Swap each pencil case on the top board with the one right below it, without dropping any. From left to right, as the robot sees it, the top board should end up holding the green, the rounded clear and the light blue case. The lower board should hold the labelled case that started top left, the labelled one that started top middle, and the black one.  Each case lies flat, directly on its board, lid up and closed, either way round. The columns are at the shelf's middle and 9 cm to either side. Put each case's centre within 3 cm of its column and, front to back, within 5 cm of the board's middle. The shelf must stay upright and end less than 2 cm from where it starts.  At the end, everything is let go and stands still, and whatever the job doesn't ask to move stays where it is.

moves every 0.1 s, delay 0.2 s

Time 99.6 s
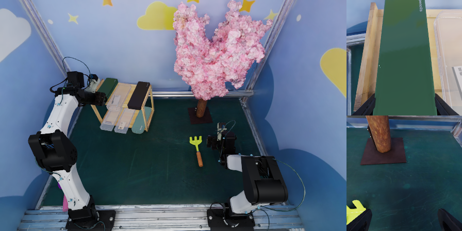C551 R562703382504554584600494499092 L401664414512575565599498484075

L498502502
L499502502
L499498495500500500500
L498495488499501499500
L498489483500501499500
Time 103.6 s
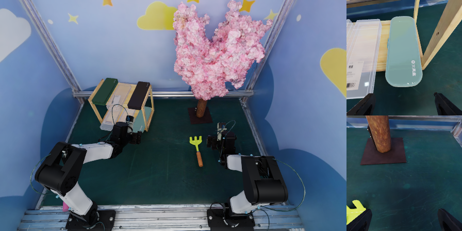C551 R562703382504554584600494499092 L444703389518559578597500478082

L498499509503497500500
L497501503501498501500
L496504499
L496504499
L496504499
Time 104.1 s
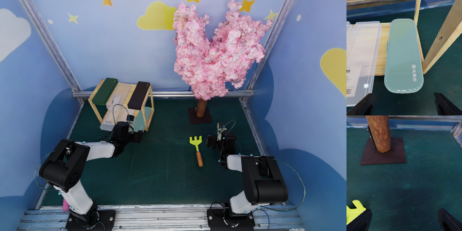C551 R562703382504554584600494499092 L445703391518558580598499478082

L496504499
L496504499
L496504499
L496504499
L497505498
L498504498
L499504498
L499504498
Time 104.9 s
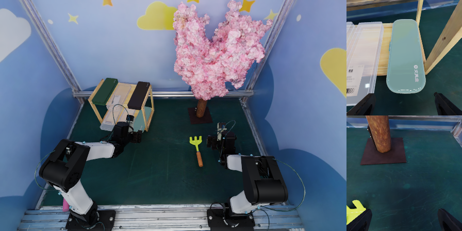C551 R562703382504554584600494499092 L444703391517557580598500480082

L499504498
L499504498
L499504498
L499504499
L499503499
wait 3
L502500507501499499509
L505498514503498498509
L507501518503498498505
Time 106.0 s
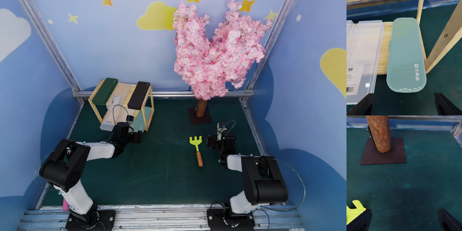C551 R562703382504554584600494499092 L444704391516558580598501480084

L508499521504498497500
L508497522504499497500
L507498521504499497500
L506498520504500498500
L505498518503500498500
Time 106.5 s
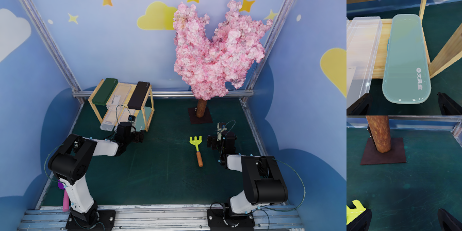C551 R562703382504554584600494499092 L445709395515558580598500481091

L504495514503500498500
L505494513503501498500
L504494512503501498500
L504496508502501499500
L503498504500501499500
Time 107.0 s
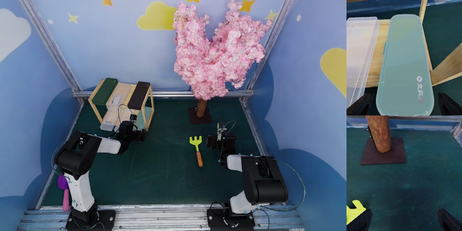C551 R562703382504554584600494499092 L446711399515557581598500481091

L502498501499502500500
L502500499
L502501499
L502501499
L502501499
L502501499
L502501499
hold
L501500499499501500460
L500500499499501500460
L500500499499501501460
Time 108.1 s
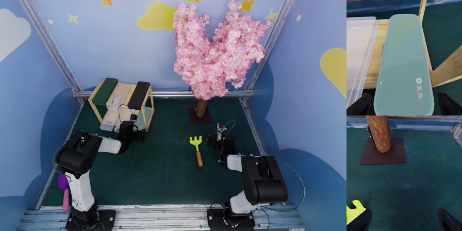C551 R562703382504554584600494499092 L447711399516557580598500481074

L500500500499500501460
L500500499499500500460
L499501499
L499501499
L500501499
L500500500
L499491499502499500490
L499482498506497499490
L498478497508496499490
L497473496510495498490
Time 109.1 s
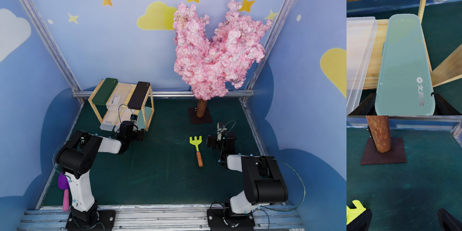C551 R562703382504554584600494499092 L447711399516557581598500480075

L494466498513493498490
L493458500516492497490
L486448498518488497490
L481438496520485496490
L478444486515483497490
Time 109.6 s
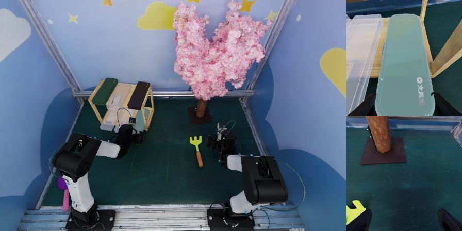C551 R562703382504554584600494499092 L444710394512555583599503484075

L478455477508483497490
L477470469501484499490
L481483476499487499490
L485489471497489499490
L490491465496490498490
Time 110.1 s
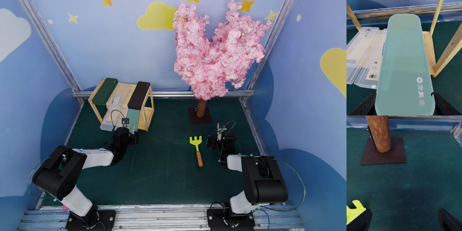C551 R562703382504554584600494499092 L438697384499549587600503499075

L492489458496491498490
L493485457498491497490
L492487457499491498490
L491491458499491499490
L491493457501492499490
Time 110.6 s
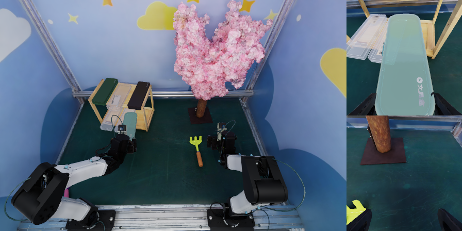C551 R562703382504554584600494499092 L438696370496554584600502503075

L491492457503492499490
L491492459504493499490
L498493462504497499490
L504496465504500499490
L508499467503502499490
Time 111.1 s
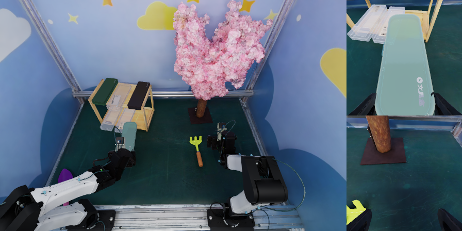C551 R562703382504554584600494499092 L440695352498556583600501502075

L516500477503505499490
L523499486503506499490
L530499491503508499490
L534505497503509498490
L536507502504509495490
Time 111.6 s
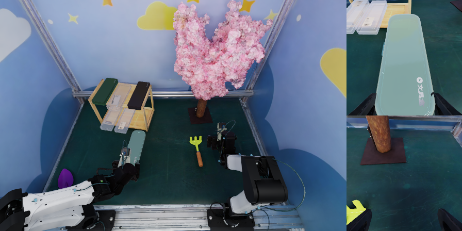C551 R562703382504554584600494499092 L449698340509557581599502487075

L539509505504510493490
L532504504504508493490
L522506506504505493490
L513507508505501493490
L507512509504499494490
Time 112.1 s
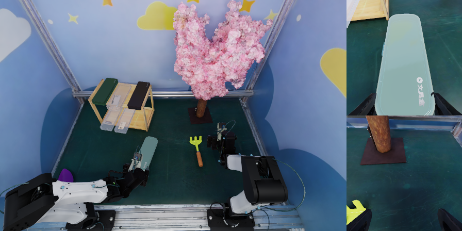C551 R562703382504554584600494499092 L461708339520560578596503474075

L505508508504499495490
L505501508504499494490
L504497508505498494490
L503498507504498496490
L501500506503498497490
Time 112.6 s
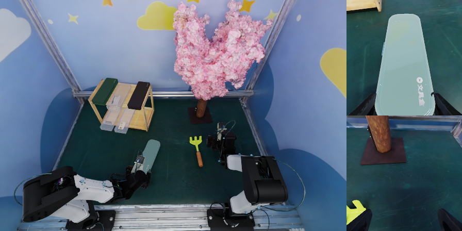C551 R562703382504554584600494499092 L461715339521560577596502472075

L500501505503498498490
L498502504502498499490
L498498504503497499490
L498495504503496499490
L497494504502496500490
